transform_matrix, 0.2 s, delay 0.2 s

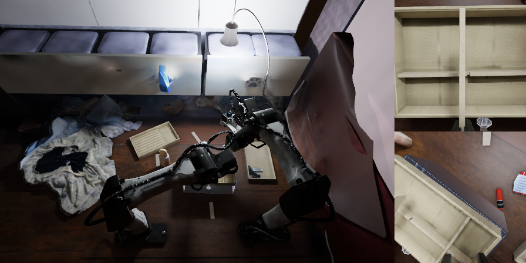R 284 -100 221, 10 39 -92, 52 -80 -28, 21. L 178 9 192, 35 0 -94, -2 -100 -1, 3. Camera -132 49 943, 56 -2 -83, -1 -100 2
right matrix: 0.845 0.525 0.103 0.284 0.452 -0.804 0.386 -0.100 0.285 -0.280 -0.917 0.221; gripper: 0.021
left matrix: 0.937 -0.020 0.349 0.178 -0.022 -1.000 -0.001 0.009 0.349 -0.007 -0.937 0.192; gripper: 0.003

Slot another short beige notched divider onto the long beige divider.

right matrix: 0.845 0.524 0.102 0.284 0.452 -0.804 0.385 -0.100 0.284 -0.279 -0.917 0.221; gripper: 0.022
left matrix: 0.957 -0.002 0.291 0.192 -0.004 -1.000 0.007 0.003 0.291 -0.008 -0.957 0.160; gripper: 0.000
